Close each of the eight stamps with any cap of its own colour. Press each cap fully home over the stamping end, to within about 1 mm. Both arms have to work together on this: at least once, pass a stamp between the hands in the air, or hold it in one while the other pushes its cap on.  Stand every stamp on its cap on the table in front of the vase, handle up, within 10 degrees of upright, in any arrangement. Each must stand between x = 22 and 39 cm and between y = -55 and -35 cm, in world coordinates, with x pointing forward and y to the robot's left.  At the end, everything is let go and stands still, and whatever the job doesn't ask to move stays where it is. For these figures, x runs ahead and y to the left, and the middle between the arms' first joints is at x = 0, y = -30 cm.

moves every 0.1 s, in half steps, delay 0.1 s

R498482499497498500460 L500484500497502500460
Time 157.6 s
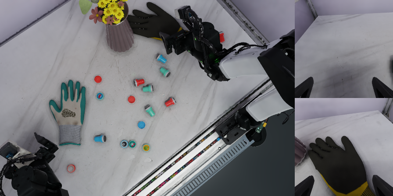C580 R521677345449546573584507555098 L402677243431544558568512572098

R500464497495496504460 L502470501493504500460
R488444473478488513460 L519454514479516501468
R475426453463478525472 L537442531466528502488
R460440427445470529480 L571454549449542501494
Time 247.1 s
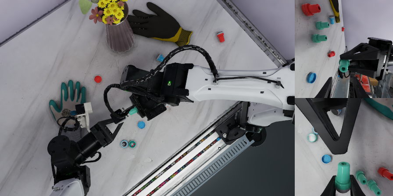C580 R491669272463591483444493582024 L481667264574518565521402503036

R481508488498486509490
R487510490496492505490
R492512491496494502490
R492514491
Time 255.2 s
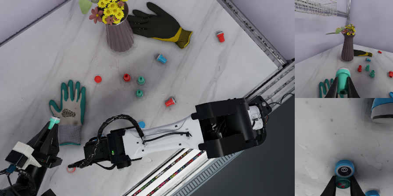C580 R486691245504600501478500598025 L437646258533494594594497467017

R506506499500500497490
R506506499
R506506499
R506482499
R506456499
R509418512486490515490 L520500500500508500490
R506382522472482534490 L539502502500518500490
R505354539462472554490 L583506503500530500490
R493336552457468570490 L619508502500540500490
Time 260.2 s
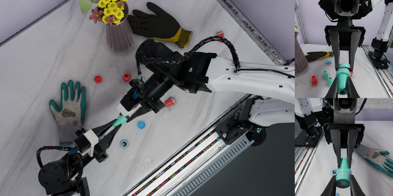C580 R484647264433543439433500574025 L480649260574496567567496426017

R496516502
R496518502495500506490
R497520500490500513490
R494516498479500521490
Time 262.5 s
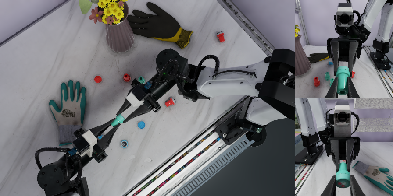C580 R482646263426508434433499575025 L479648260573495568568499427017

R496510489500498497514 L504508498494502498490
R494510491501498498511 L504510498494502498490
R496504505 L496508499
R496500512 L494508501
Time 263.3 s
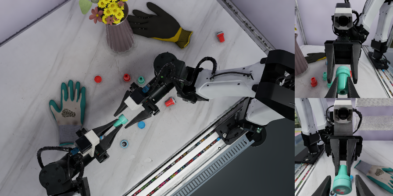C580 R482648263426510434434501575044 L480648260574496567567497425017

R570508580494542468500 L497504500
R571522592494554455500 L491496508492498497490
R565540600491560446500 L485488516486496495490
R561568599488564436500 L507492550456490479490
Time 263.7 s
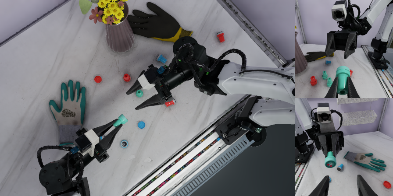C580 R491646277414518453453507588047 L480649260574497567567494426017

R559582600488564430500 L533496583430484467490
R558576599492564431500 L548518592401474458490
R554564601496564432500 L550542583381466455490
R552558600501562433500 L533560565371454462490
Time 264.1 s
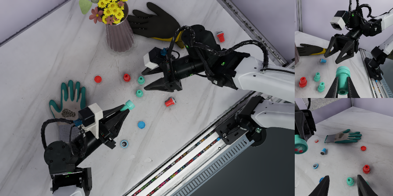C580 R498656293412544481490521597047 L486646270572507569566464434017

R555560599502560434500 L525566554369450468490
R555568602502558431500 L521570541370446479490
R557578601502558428500 L520572530371444488490
R551584591503556427500 L518588519373442499490
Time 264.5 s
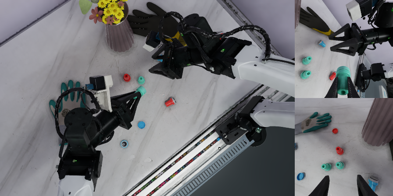C580 R504664309429570506524517596047 L493649281562537569565427480017

R547584583506556429500 L514602505371440508490
R534574558503542442500 L507608490377440520490
R522562534500528457500 L503604480384440530490
R515534516500516477500 L495602464395442543490
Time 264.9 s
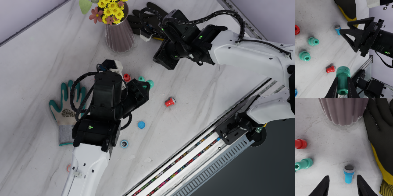C580 R508676320456588519547504588047 L499656287549568555564430531017

R510510507501510488500 L489602452401444551490
R503496502501506496500 L477612437411450558490
R500492500 L468620430418456561490
R498492499 L462612434437470550490
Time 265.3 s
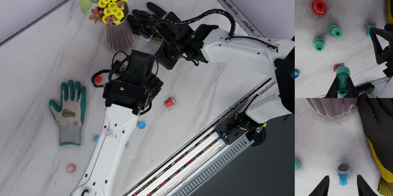C580 R510681322467592522553499585047 L503670287522595523560468573017

R497492498 L464596445454482538490
R498494496 L470558460472490524490
R500496497 L479526479485494516490
L484510488493498512490
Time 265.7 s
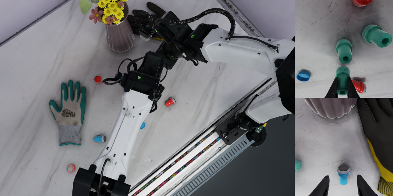C580 R510681322467592522553499585047 L501683281507600504556493582017

L487508490494498511490
R499496502 L488510489493500510490
L490510490493500510490
L492510491494500508490
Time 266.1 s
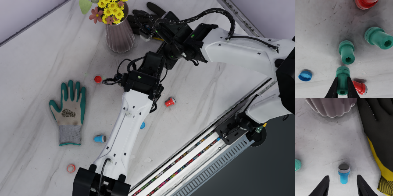C580 R510681322468592521553499585047 L500683281504600503555495583017

L493510492495500506490
L495506494
L498504496
hold
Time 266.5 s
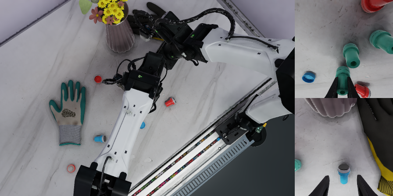C580 R510681322468592521553499585047 L499684280501600501555499583017

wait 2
R495518506497500498500 L501508498
R490536510493500492500 L502516497497500500490
R487552510490500490500 L502522497494500501490
R491564506490500487500 L502528497494500501490
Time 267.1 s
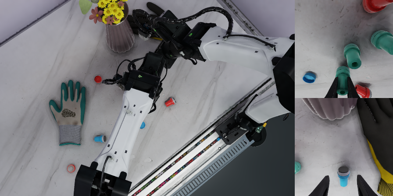C580 R509682323468593521553499585047 L498685280501600500555499583017

R499550502493500490500 L502522497496500499514
R498530503495500494500 L503512500498500499514
R496516505 L503508500500500500512
R496512502 L503502500
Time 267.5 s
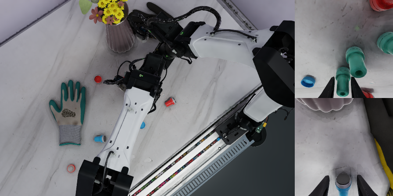C580 R509688323473595517553500585047 L498687279500600498555502584029

R502518497 L503472502
R504518498 L504446501
R504518498497500498465 L502400491517498500500
R502516497497500498465 L497370478532496501500
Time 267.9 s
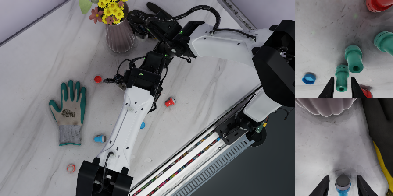C580 R508688324473595517553500585040 L499685280500600499555501584030

R501510498498500499481 L492352454549494502500
R501508498498500499489 L492334454569492502500
R505484496498500499489 L490346460583490500500
R509458492498500499489 L489364469591488499500
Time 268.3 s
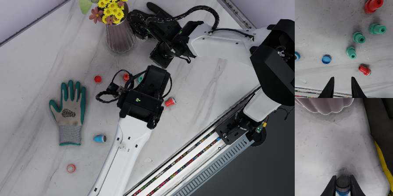C580 R508688324473595517553500585024 L497666270497599517554488583030

R503430467477518507490 L485406496594486498500
R495400444454538518490 L486434522595484497500
R479392411433556525490 L492470554572486497500
R473402384419566524490 L497490573551490496500
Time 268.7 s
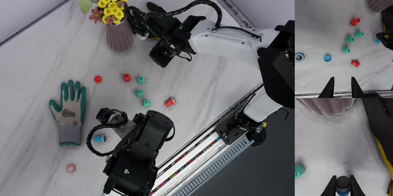C580 R507681320471595509561511578024 L494656262494586551552459575030

R473426364406570514490 L505482569535494494500
R470440351398570508490 L504484548525498494500
R464440352396572501490 L498484526516498495500
R460438357394572497490 L495486516512498497500
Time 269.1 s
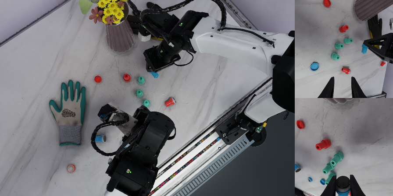C580 R501673305463591483580541543024 L495656269493578562549448570030

R460438361391570488490 L496488512511500498500
R459440366389566484490 L494490511511500498500
R469450396405554480490 L496490509508500499500
R478460426419542481490 L497486508507500500500
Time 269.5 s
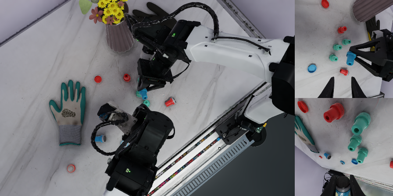C580 R495667286456578455588546493024 L495657270494577564548446569030

R491474458445526486490 L501482506506502499500
R497480475466514492490 L500486503
R500482483481506498490 L500488500
R500484487488502499490 L501492498
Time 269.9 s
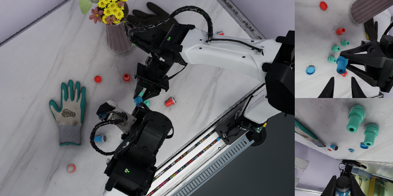C580 R493665280454568444589535470024 L495655271494575566548445568030

R501486488492502501490
R502486491493500500490
R503488492
R504490495
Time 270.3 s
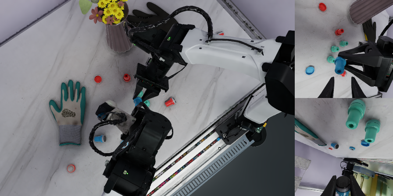C580 R492664279453567442588534468024 L495654271494575566548444567030

R502492497
R501494498
R501496498
hold
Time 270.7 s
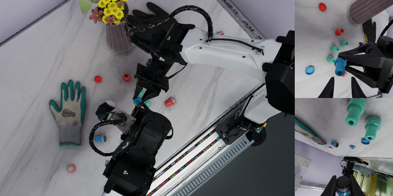C580 R492663279453566441588533467024 L495654271494575566548444567030

hold
hold
L494502501497502498500
L488504503496502495500
L484510511496502495500
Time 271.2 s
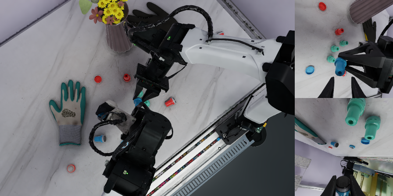C580 R492663279453566441588533467024 L494655271495575566548444568030

L486518515498504496500
L494526521
L501534526
L504534521
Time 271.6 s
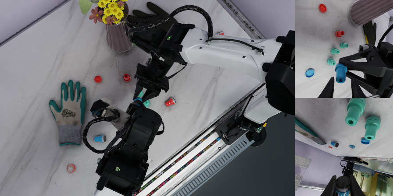C580 R492663279453566441588533467024 L492655273496575566547443568030

L505532514
L502524507
L501518506
L500520503
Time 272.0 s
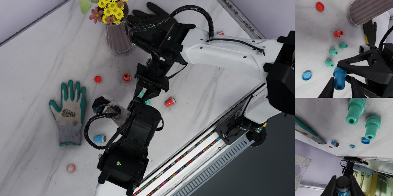C580 R492663279453566441588534467024 L492657275497575566547443567030

L500520503
L499520502497500500477
L499514502497500500477
L500504503500500500488
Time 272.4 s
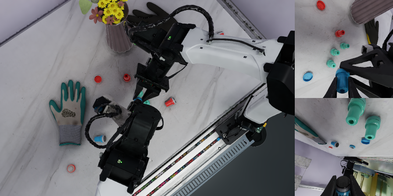C580 R493663279453566441588534467024 L492659275497576565548444568018

L500502503500500500491
L500502503500500500491
L500500503500500500491
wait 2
R500498497499500502515
R500498497499500502515
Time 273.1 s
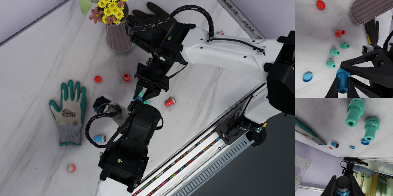C580 R493663279453567442588533467026 L492659275497576565548444568017

R500498497499500502512
L501492498
R503504500 L501490498
R503504500 L500490500
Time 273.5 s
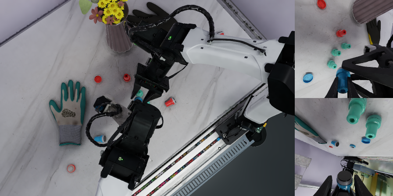C580 R492663279453566441588534467038 L492661275497577564548445568017

R514488515 L500480487498510506490
R524470531 L502470474492520514490
R565456547508492506500 L504478458480550533490
R601444556518486513500 L506488449469576547490
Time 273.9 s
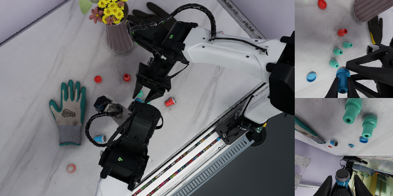C580 R495662280453566441588534467038 L492660273497578562554449567017

R635458540526476519500 L509514444462600557490
R655476517529466522500 L508538440455614559490
R668506494531460519500 L506562442452622557490
R671524486532456517500 L505580444452626554490
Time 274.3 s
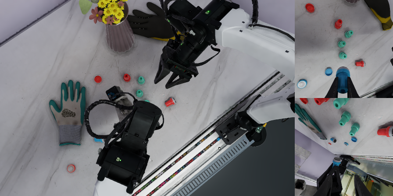C580 R513654289447566447584549477038 L494660268502586550588474540017

R638526484530458513500 L505590446453630545490
R603518483526460512500 L506594452455632536490
R560512483518466506500 L505584466467596523490
R536508485509476502500 L504574478482560511490
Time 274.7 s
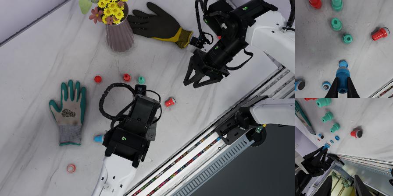C580 R532656289448569450581558496038 L494674262505596527599499485017

R523506490502486497500 L505544484492532504490
R519506492499492494500 L502526487494516501490
R516506492496494495500 L502516491494508501490
R516506492495496494500 L502514491494504501490
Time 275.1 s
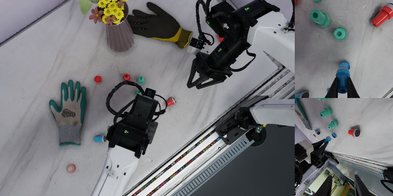C580 R534656288450570449580560505038 L494679261506597522594502467017

R512504494495498494500 L501514488493502500490
R508504496496500495500 L501514488493500500490
R504504498 L500512490
L500510490
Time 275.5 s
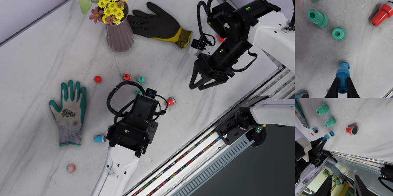C580 R535657287452571448581559506038 L494680261507597521594501466017

L499506492
L498504493
L498504493
L498504493
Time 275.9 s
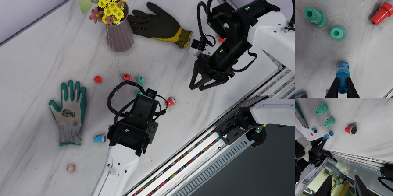C580 R535657287453571448581558505038 L494680261507598521594501466017

L498502493
L498502496
hold
hold
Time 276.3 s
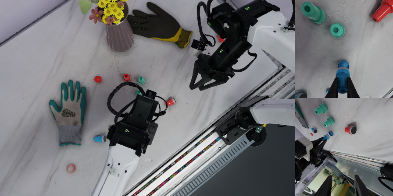C580 R536657287453571448581558505038 L494681260506598519594501466017

hold
L502510504
L504522505497500500490
L505528506
L504528508
L506514509
L506510509
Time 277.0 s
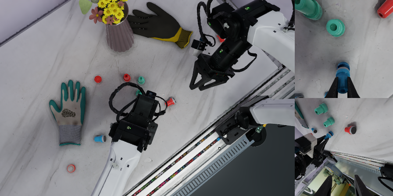C580 R536657287453571448581558505038 L494684259505599516594501466017

L506508509
L506508509
L502508501
L498508493
L495508484
L493500477
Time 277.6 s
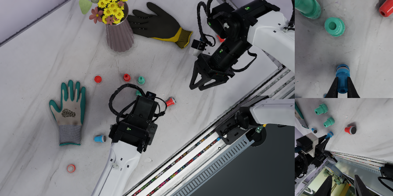C580 R535657287453571448581558505038 L494686259506598518594500466017

L493500477
L494500481
L495500484
L494500481
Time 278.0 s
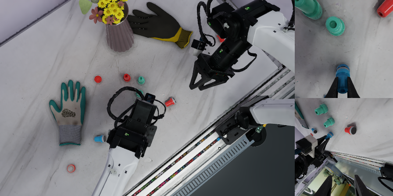C580 R535657287453571448581558505039 L494686259507597521594500466017

L494500481493500502490
L493500480493500502490
L496502485490500503490
L495506486485500506490
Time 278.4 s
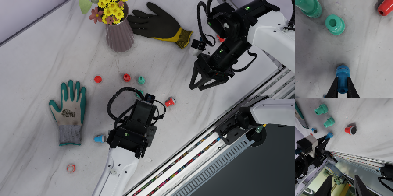C580 R535657287453571448581558505039 L493686258507598521594500466017

L497508490478500509490
L501510498473500509490
L502510507474500511490
L502510504476500509490
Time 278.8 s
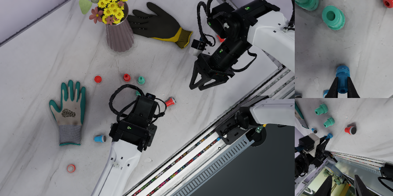C580 R535657287453571448581558505039 L493686257504599511594500466017

L502510501482500507490
L502510501489500504490
L503508502
L502508504
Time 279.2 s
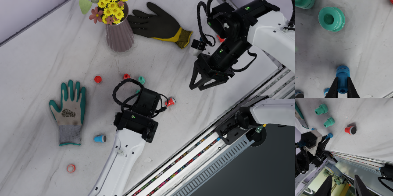C580 R535657287453571448581558505039 L493686258501600504594500465017

L502508504
L502508504
L502508504
L502508504
